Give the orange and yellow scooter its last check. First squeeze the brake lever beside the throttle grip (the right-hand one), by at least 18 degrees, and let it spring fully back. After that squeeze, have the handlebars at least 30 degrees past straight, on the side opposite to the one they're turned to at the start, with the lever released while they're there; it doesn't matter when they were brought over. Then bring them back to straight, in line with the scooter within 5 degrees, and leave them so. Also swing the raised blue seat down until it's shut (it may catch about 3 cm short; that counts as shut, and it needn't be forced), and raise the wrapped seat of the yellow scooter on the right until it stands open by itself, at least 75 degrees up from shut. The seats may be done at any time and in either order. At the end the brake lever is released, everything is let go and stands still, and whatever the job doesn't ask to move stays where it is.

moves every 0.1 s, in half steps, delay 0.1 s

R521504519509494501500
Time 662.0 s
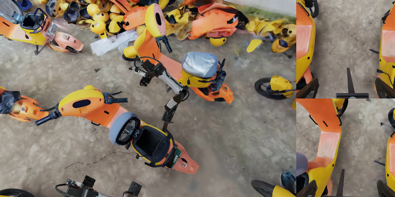C564 R489796434457588520541500591093 L399797245461590520544499590093

R540506538517490500500
R583520563524494500491
R611524575529498501491
R627536580533500499488
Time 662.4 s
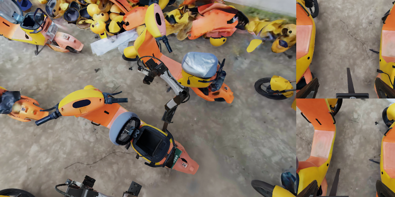C564 R502801443461587528546492589085 L399797245461590520544499590093

R624542577536498498493
R617554577536492494489
R615558580537490492492
R616558582541488490488
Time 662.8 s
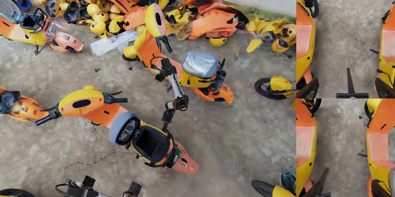C564 R529814457470585544554478581070 L399797245461590520544499590093

R618556583542488488492
R622552581546486486488
R623548582548484485492
R629550578549482483488
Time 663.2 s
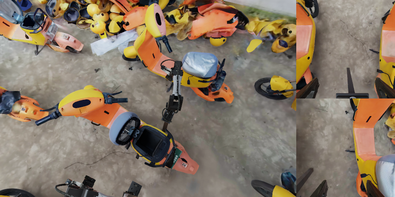C564 R553826468478579557555462574055 L399797245461590520544499590093

R634552574549482478491
R639546566552482475487
R643538561554484472492
R649532553557484467488
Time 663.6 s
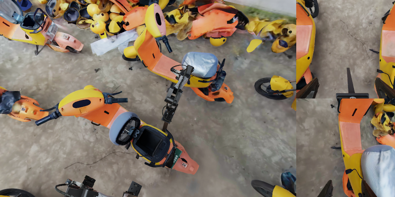C564 R579839475486570570552445565040 L399797245461590520544499590093

R650528544557484464491
R652524534558484460487
R655518526558484455491
R654518513557486450487
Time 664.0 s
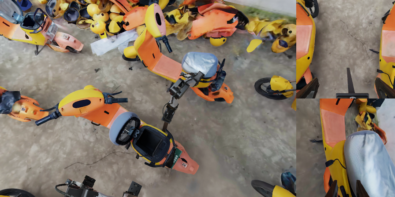C564 R602847478495557582543427553026 L399797245461590520544499590093

R653516505557486447492
R651520494555488443488
R651520486553488442492
R636524483546490445492
